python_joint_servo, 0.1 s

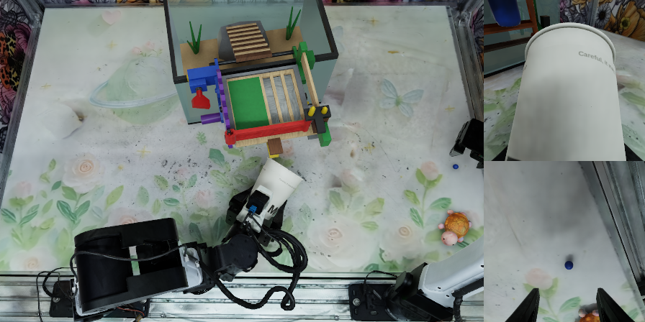R joints -29 106 77 -61 0 0, 295 -469 62, 1 0 -100, -49 -87 -1, 57. L joints -75 114 27 69 -42 -14, 210 -39 46, 83 -50 -25, -51 -86 1, 68. Camera -1 3 844, 34 2 -94, 1 -100 -2
right.servo_j([-0.514, 1.844, 1.339, -1.065, -0.002, 0.002])
right.gripper.move(0.057)
left.servo_j([-1.311, 1.995, 0.469, 1.196, -0.736, -0.240])
left.gripper.move(0.068)

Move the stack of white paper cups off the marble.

right.gripper.move(0.056)
left.servo_j([-1.361, 1.886, 0.480, 0.893, -0.690, -0.343])
